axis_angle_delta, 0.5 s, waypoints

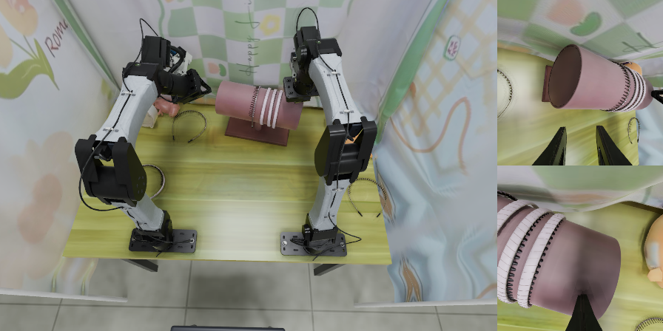R 403 -168 209, 26 4 -97, 16 -99 0, 0. L 397 113 242, 45 -57 -68, -5 -78 62, 29. Camera -185 -21 885, 46 0 -89, 2 -100 2

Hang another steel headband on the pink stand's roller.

right position: -0.2 0.5 -2.9; rotation: -0.11 0.99 0.10 4.3
left position: 3.0 4.9 -3.0; rotation: 0.09 0.21 0.97 16.3; gripper: 3.0
